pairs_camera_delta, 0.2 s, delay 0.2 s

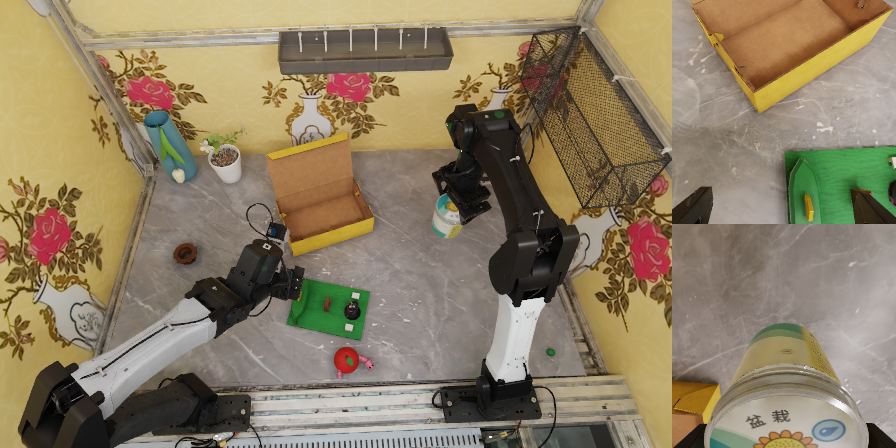R 268 -41 875, 2 52 85, 41 77 -48, 81. L -116 97 859, 25 -17 95, 95 23 -21, 78. Camera 919, -2 -55 -84

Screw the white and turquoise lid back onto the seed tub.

R: position x=-8 y=+6 z=+22 rotation rx=-3.2 ry=-6.4 rz=-11.0 grip=-7 | L: position x=-51 y=-14 z=-6 rotation rx=-7.6 ry=-0.6 rz=+2.4 grip=-1
